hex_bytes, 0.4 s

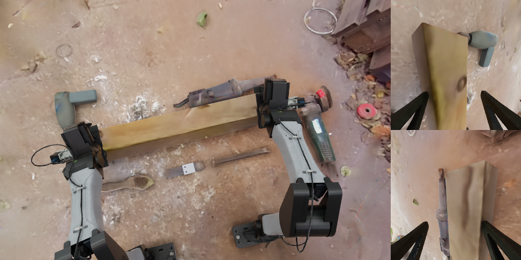R 240 815 374, 11 81 57, 19 55 -81, 92. L -345 826 227, -33 83 45, -19 -53 83, 92. Camera 949, 0 95 32, 100 0 0

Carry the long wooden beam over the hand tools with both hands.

8017CD7FE7FF82D8070008108347DC7F4833803000
